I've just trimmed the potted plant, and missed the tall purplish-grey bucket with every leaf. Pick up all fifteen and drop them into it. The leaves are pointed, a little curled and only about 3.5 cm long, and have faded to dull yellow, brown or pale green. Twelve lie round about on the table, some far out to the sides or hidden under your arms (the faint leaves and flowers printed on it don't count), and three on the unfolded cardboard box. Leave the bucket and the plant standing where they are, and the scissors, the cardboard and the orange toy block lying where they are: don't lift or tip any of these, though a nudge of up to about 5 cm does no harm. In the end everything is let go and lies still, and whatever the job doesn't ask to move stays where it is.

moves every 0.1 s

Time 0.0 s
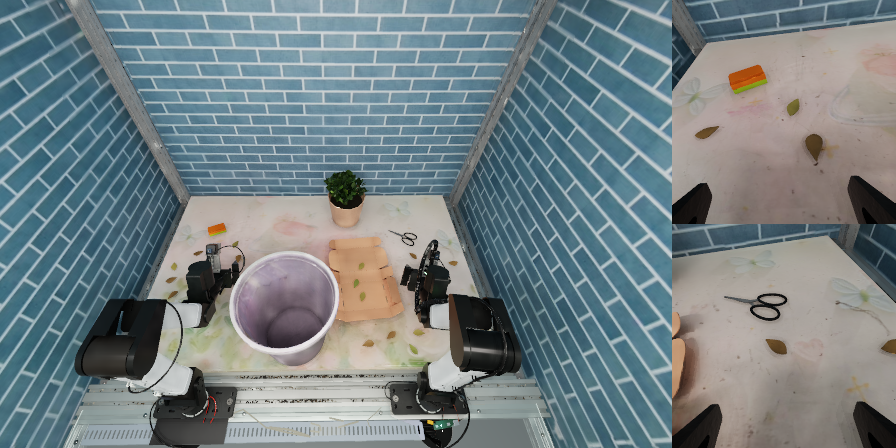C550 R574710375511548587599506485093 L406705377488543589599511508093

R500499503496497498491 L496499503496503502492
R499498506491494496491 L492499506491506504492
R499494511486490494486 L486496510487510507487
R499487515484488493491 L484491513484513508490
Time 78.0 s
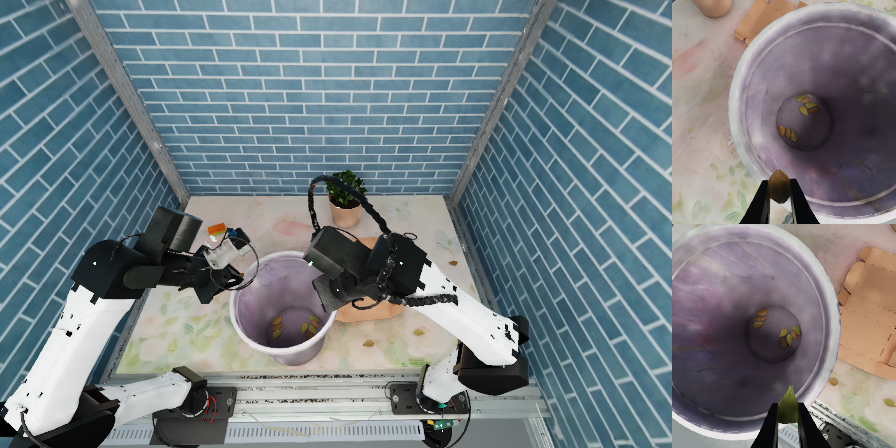C550 R494642319466589532584513552013 L449643326548581534559499419013

R464505510504507501490 L538503502503502487490
R469505510504506501490 L533502504503501488490
R482502509503506502539 L521497508504499490538
R489497510503505503539 L512494511504498492538
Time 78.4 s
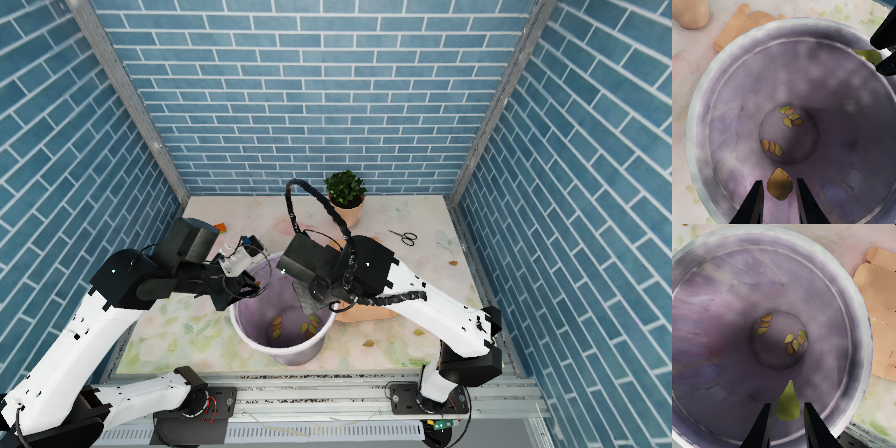C550 R487645320470589534586511549036 L457645324554578532556494417036

R502496510501508505528 L500493515504497496528
R511497510500511505500 L491495517503497500500
R524499510498517507500 L478496522503496504500
R535499510496521508500 L470496524503498507500
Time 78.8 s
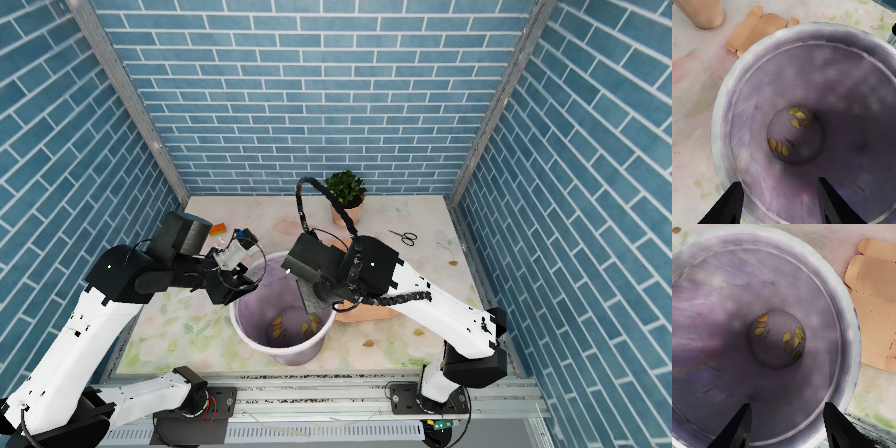C550 R490645320471589534589513543050 L454644327553578534560495420050

R540499510495524510500 L465499523502499508500
R539499509494525510500 L464503521501501509500
R536506507493524509500 L464507519501502510500
R534510506492524508500 L465509519501503510500
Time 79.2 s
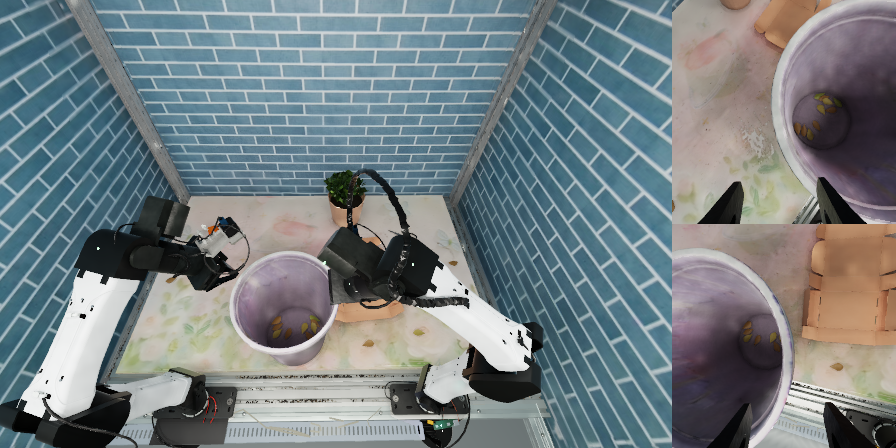C550 R506645322474589537596522516050 L439645335542583537565501424050

R533516505491524507500 L465512519500504510500
R531517505491524508500 L465514519500504510500
R529520505491524507500 L466518519499504510500
R527521505492523507500 L466520519499505510500
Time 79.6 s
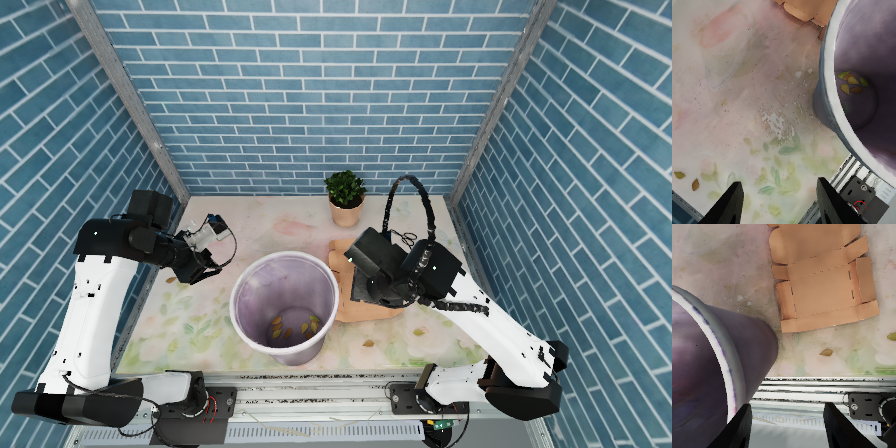C550 R519650323479592534596526489050 L427649340534587535565506424050

R523523505492522506500 L466524519499505510500
R521524505493522506500 L465528519498505510500
R519525506494522506500 L465532518497504510500
R518527507494521506500 L465533521497504511500
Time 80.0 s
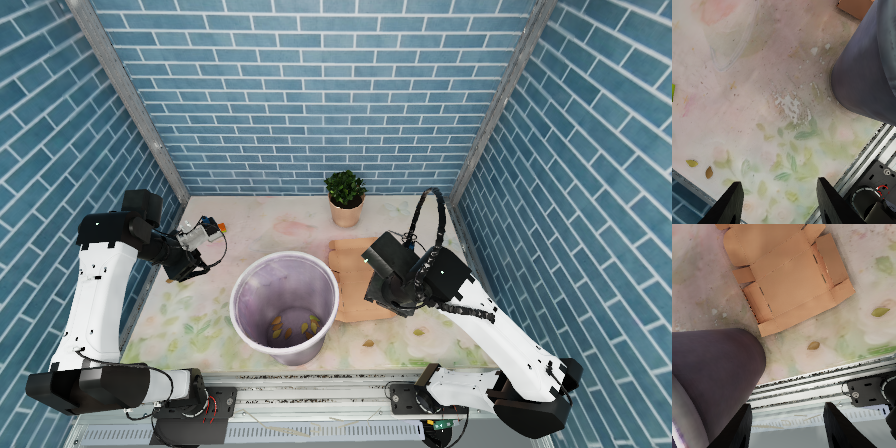C550 R528658323485594530590525465050 L417656344528591531562507422050

R517527507494521505500 L464535522497504511500
R516528507494521505500 L464535522497505511500
R516529507495520505500 L462536521497505510500
R517530507495521504500 L462535520496505510500
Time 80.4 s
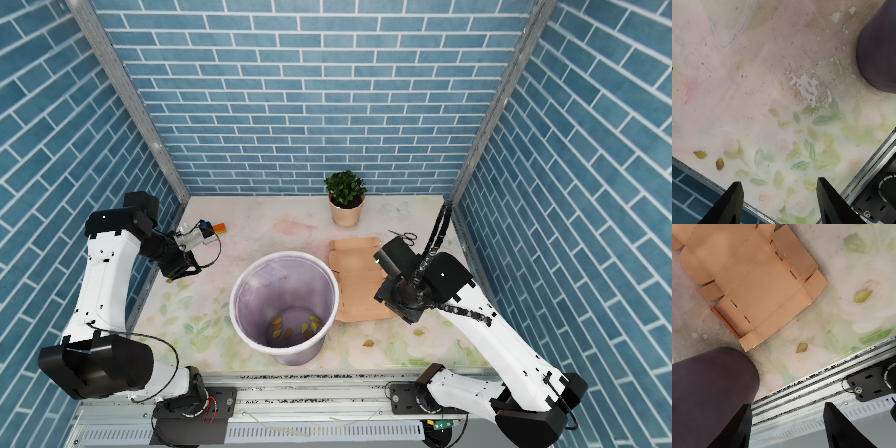C550 R536667323490596525580523444050 L407666349521594525559508420050

R517529507495521504500 L462535519496505509500
R516530508495520504500 L462535518496505509500
R517531508495520504500 L462536517495505508500
R517531507496520503500 L462536517495505508500
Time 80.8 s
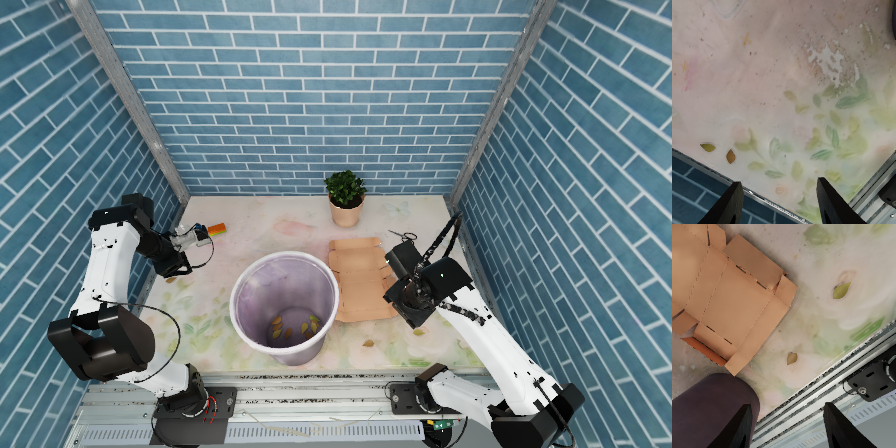C550 R542675323494598520567519428050 L398673353517596521556508417050

R517531507496520503500 L462537517494505508500
R518531507496520503500 L462535516495505508500
R519531507496521503500 L461534516495505508500
R519531506496521503500 L460531516496504508500
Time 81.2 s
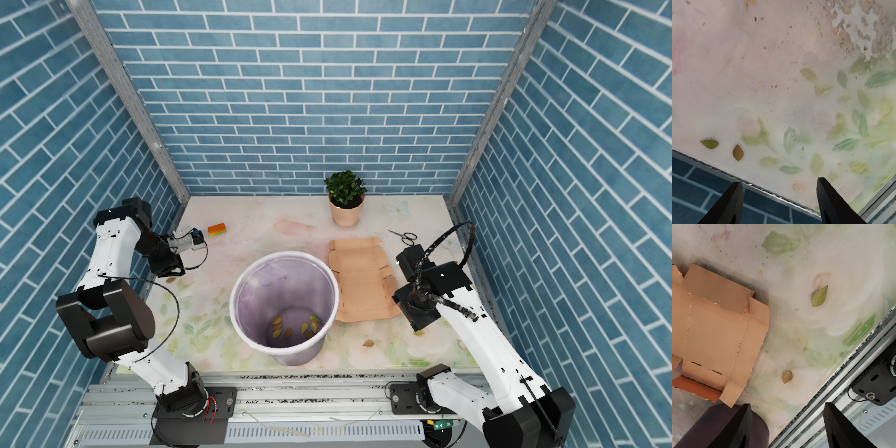C550 R549684324498599515550514414050 L388684358512598514552505415050

R519531505496520502500 L459530517496505508500
R520532505495520502500 L459530517496505508500
R520533504494520502500 L460530516495505507500
R520534504494520502500 L460532515495505507500
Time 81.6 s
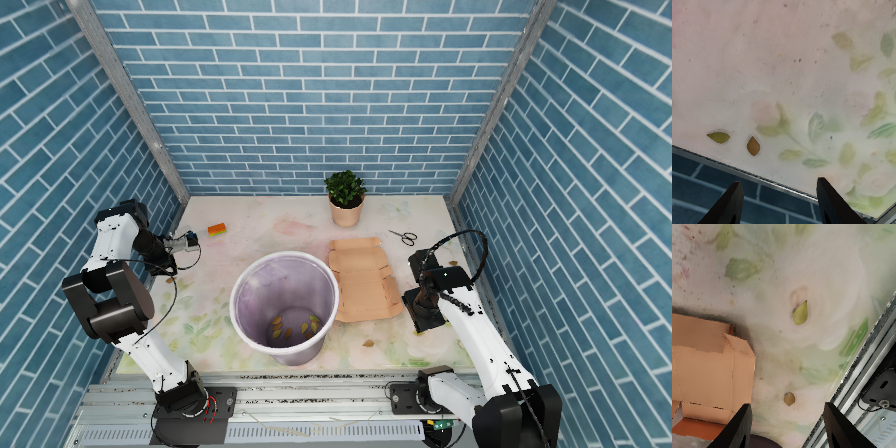C550 R557694324500600508527508404050 L375694364507599508547504412050

R518534504494519502500 L463531513495504507500
R516532503495517501500 L466530510495504506500
R510524503497511501500 L476521506497503505500
R509522502498509501500 L480520505497503504500
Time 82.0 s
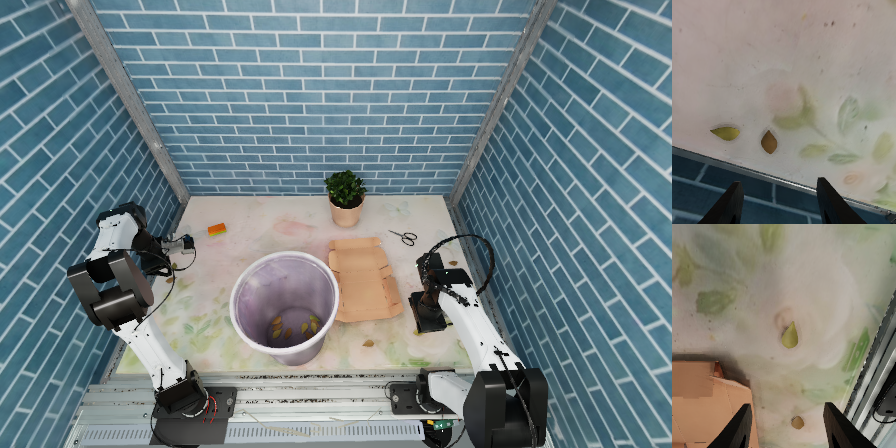C550 R561701325500600503512503401050 L367701367503600504544502410050

R508521501498508501500 L482519503497502504500
R507520500497507501500 L484518503497501503500
R506520499497506501500 L485520501497501502500
R505519499498505501500 L486518501497500502500
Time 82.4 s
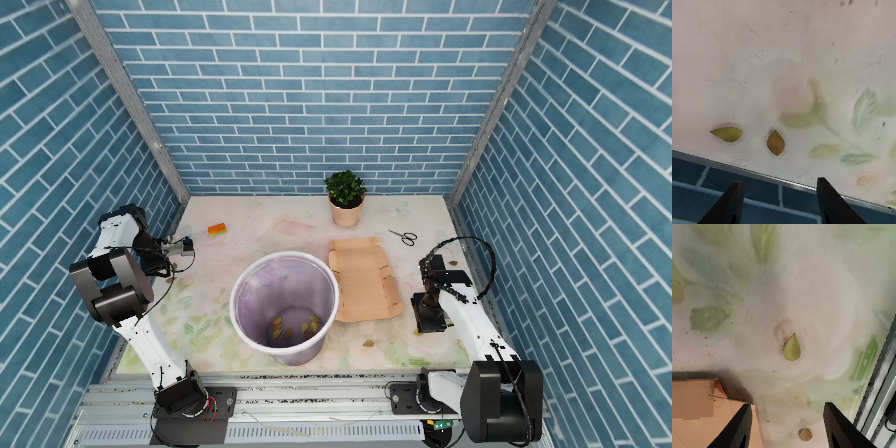C550 R563705325501600502506502400050 L365705368502600503542502409050

R505518498498505501500 L488516501498500502500
R503517497498504501500 L489516501
R503516498498504501500 L491516499
R502516497498503501500 L491517498497500502500
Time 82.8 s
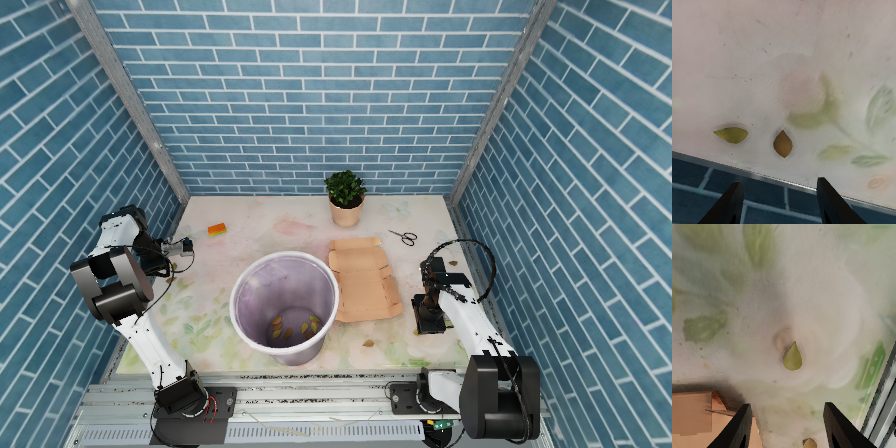C550 R564708325501600502503502400050 L363707370501600503541503409050

R502517496497503501500 L492519497497500501500
R502517496497502501500 L494521495496500501500
R502515496498502501500 L495519494496499501500
R502512496 L496516493496499500500
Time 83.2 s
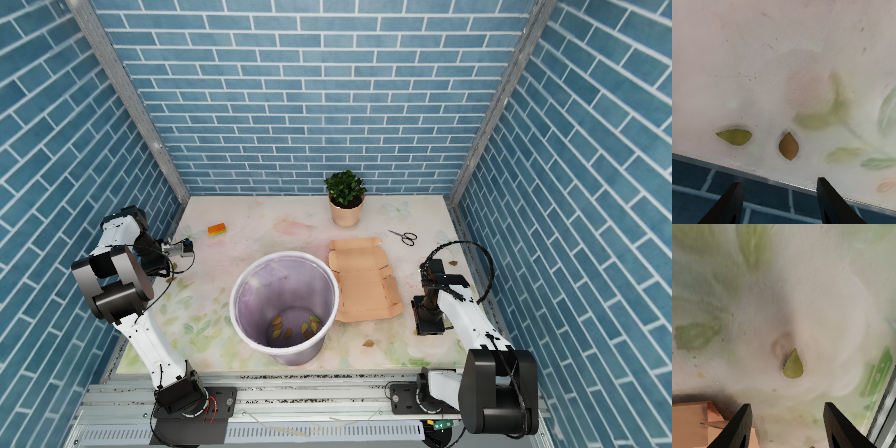C550 R564711325501600501502501400050 L362709370500600504541504409050

R501509496 L496515493496499500500
R501508496 L497514492496499500500
R501507495498501501500 L497514492496499500500
R501507495497501501500 L497514492496499500500
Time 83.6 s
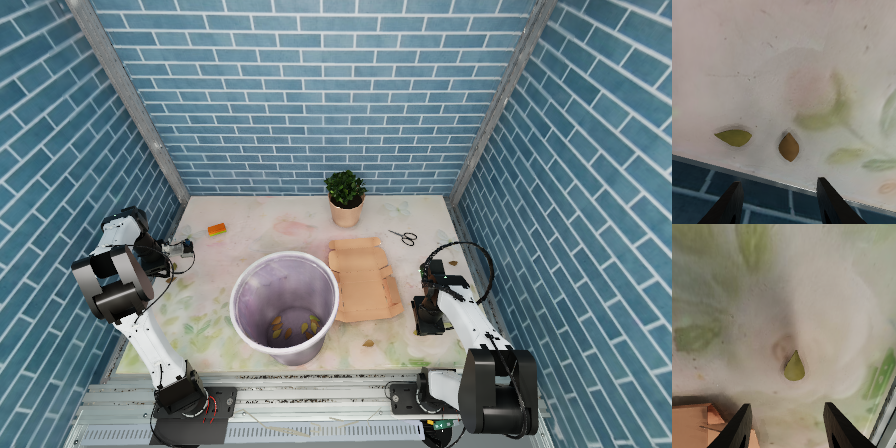C550 R565712325500600501501501400050 L362710370500600503541503409050

R501506495 L497512493496499500500
R500504497 L498508496
R500502498 L499503498
hold
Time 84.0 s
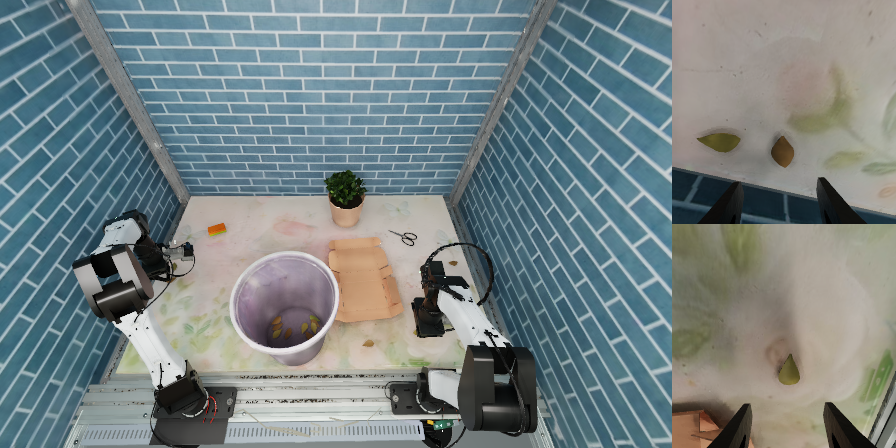C550 R565713325500600500500500400050 L361713369500600500541500409050

hold
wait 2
R501512503502500500500 L500510502502499500500
R502522506504500500500 L499520503503497501500
R501520506503500500500 L499518504502497501500
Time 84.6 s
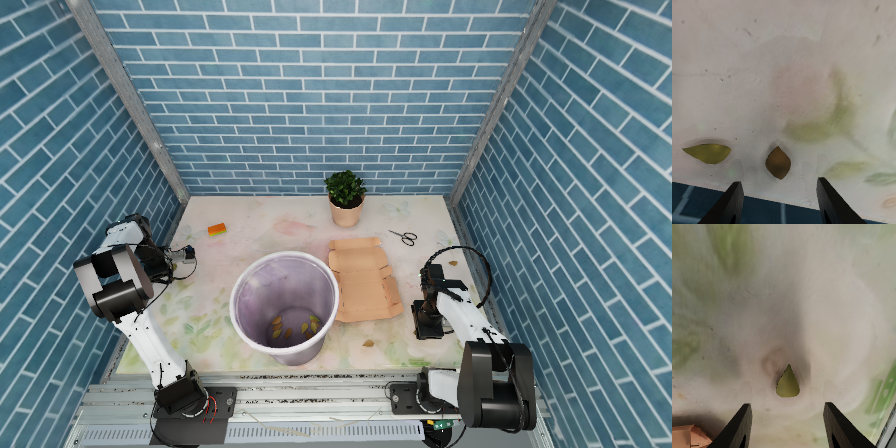C550 R565717324500600499500499400050 L361717367500600500542500409050

R501514507503500500500 L498513505503497501500
R501510507504500500500 L498510506503497501500
R500510502502500500500 L500512502501497500500
R500510497499499500500 L502511499499497499500
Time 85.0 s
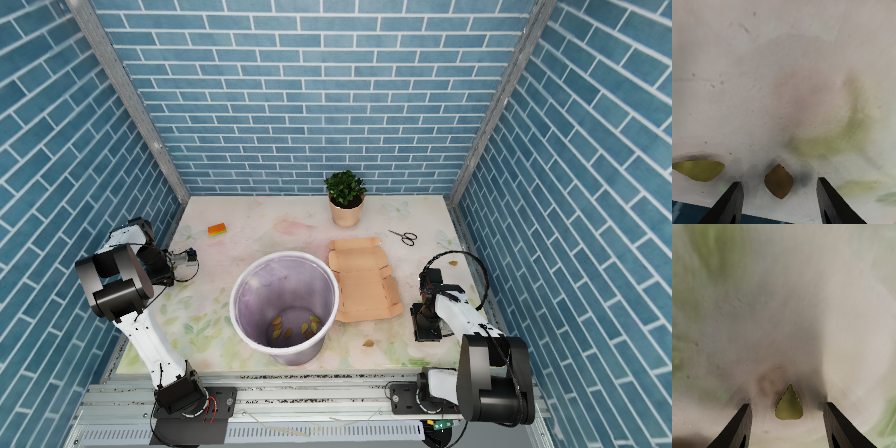C550 R565721324499600500499500400050 L361720368499600501543501410050

R500506499 L501508500
R500503501 L501505500
R500503501 L501503501
R500503501 L501502501
R500503501 L501503501
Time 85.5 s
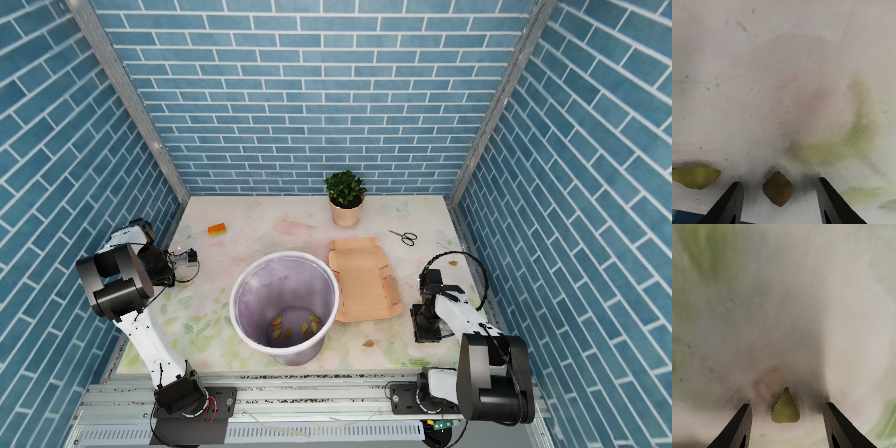C550 R565721324499600500499500400050 L361721368499600500544501410050

R500503501 L501502501
R500503501 L501502501
R500503501
R500502501500500500460 L501501501500500499460
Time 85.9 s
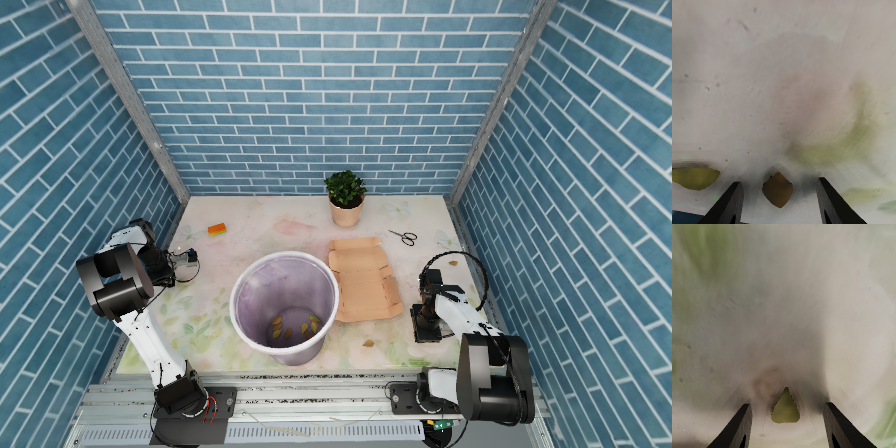C550 R565721324499600500499500400041 L361721368499600500545501411041

R500502501500500500460 L501500501500500499460
R500496500500500500468 L501494501500500499468
R500490500500500500483 L501489501500500499481
R500483500500500500484 L501481501501500500482
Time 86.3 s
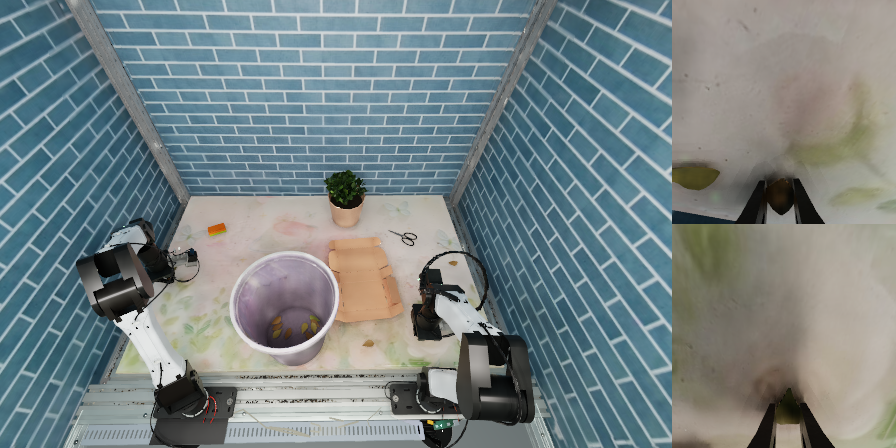C550 R565721324499600500499500400016 L361721368500600500545500411017

R500476501500500500485 L500474501501500500483
R500477503502500500485 L501476501501500500483
R500482503 L500479501
R500488500 L501484500
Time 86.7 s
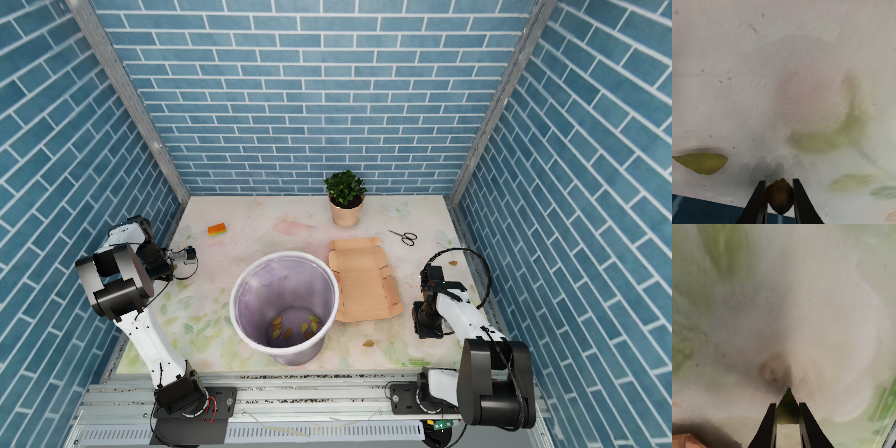C550 R565718324499600500499500400015 L361718368500600499545499411017

R500490501 L501485500
R500490502 L501485501
R500491503 L500485502
R500494503 L500486502
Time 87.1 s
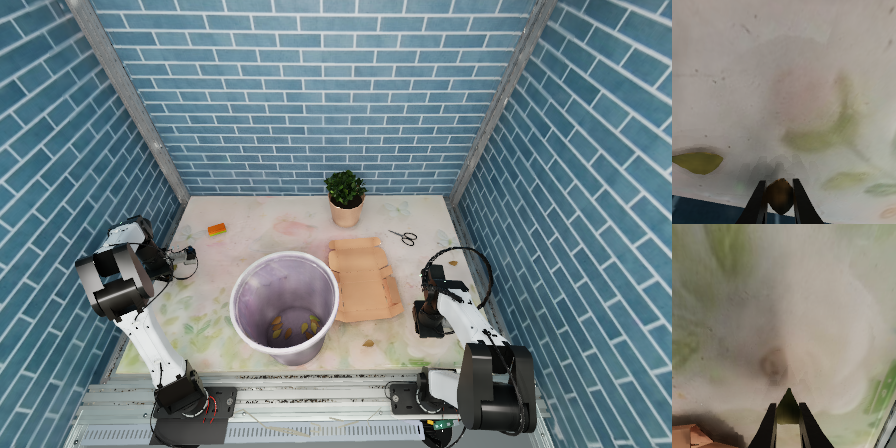C550 R565716324499600500499500400015 L361718367501600498545498411017

R500498501 L499487503503501501490
L500489502
L500493502
L500497501
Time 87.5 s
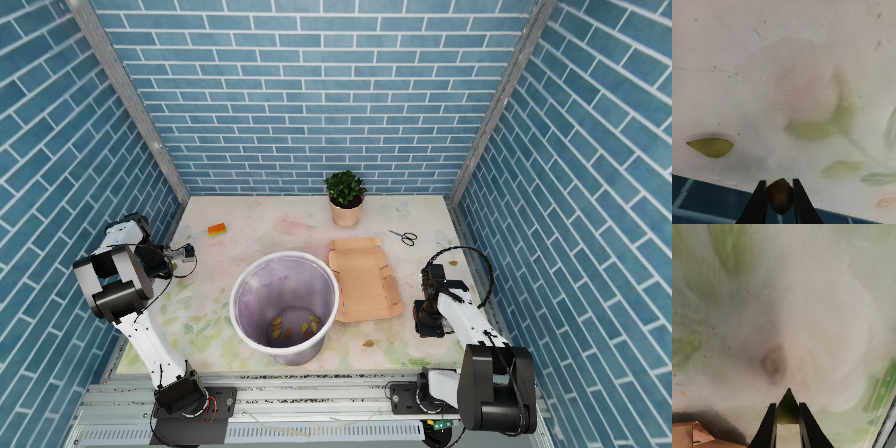C550 R565715324499600500499500400015 L361715368500600500545501411017

hold
hold
hold
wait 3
R497490501501498500490 L503492499500499499490
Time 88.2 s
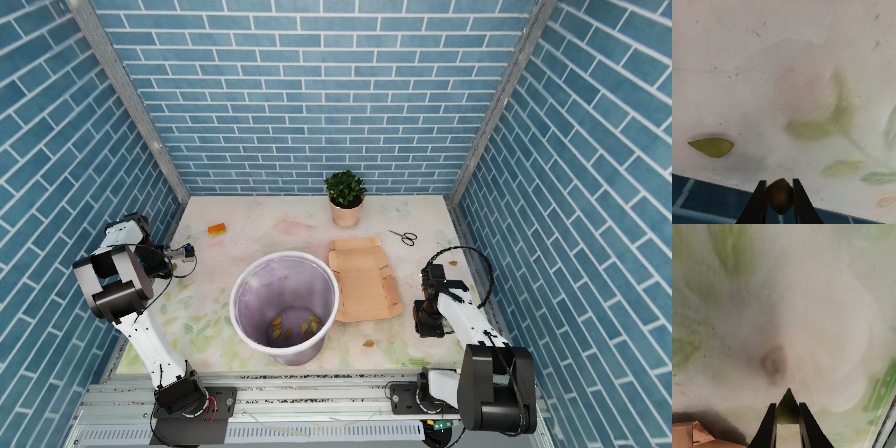C550 R565715324499600500499500400015 L361714368500600501545501411017

R495481502501496500490 L507483497
R486466503504489500490 L519468492503497498490
R478458501506483500490 L530457488505495497490
R471455498507478501490 L541452483506493496490
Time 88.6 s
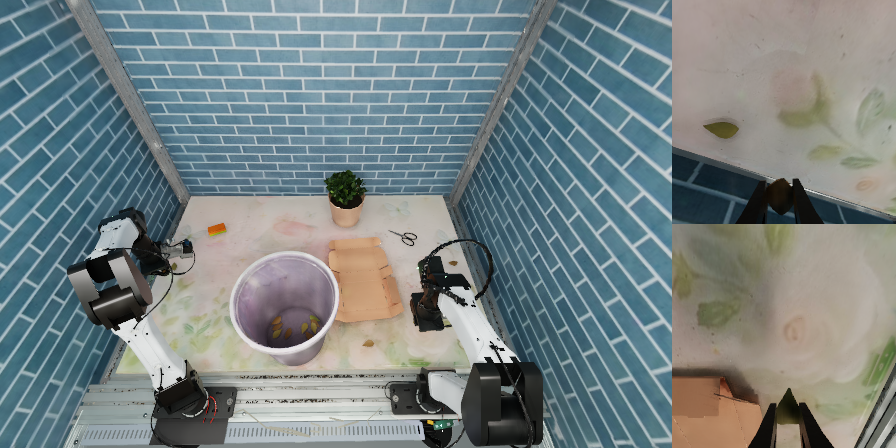C550 R561705327499600508510508401015 L365704366500600506547505412017

R470456495506477501490 L549457479505493493490
R470458494505476501490 L552465477504492491490
R469459495506476501490 L551469476503491490490
R468458496507476501490 L551468476503490490490
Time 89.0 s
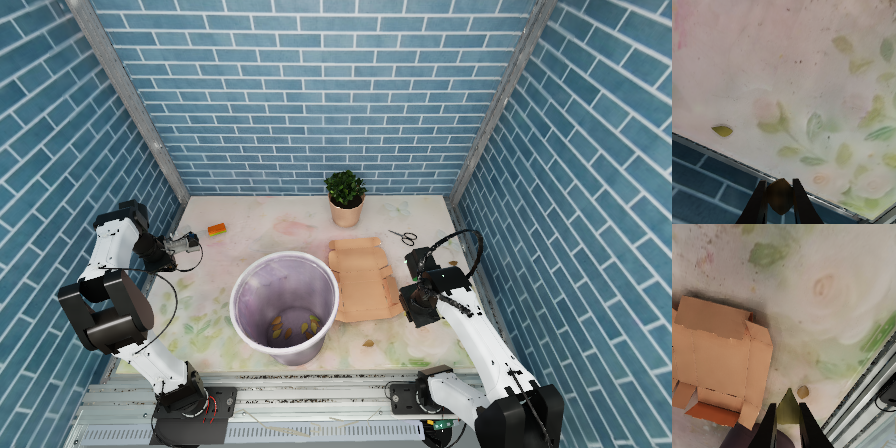C550 R551690327494598517535518408015 L380689361504599515551511415017

R468457497507476501490 L552467477504490490490
R467455498508476501490 L552465477504490490490
R467455498509476500490 L552465477504490489490
R466455498509476500490 L552464477503489488490
